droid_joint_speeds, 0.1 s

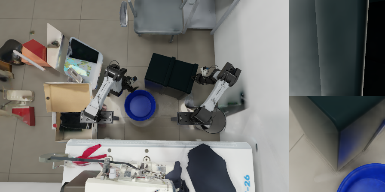R joints 156 182 62 73 25 23, -303 -92 424, -38 64 -66, 85 53 2, 89. L joints 145 178 95 -13 -43 -16, -356 416 422, -32 -61 -73, 23 69 -68, 28. Camera 18 -6 1705, -16 0 -99, -2 100 0

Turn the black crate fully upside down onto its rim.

[0.00, 0.00, 0.00, 0.00, 0.00, 0.00, 0.03, -0.03, -0.03, -0.03, 0.09, 0.05, 0.01, 0.75]
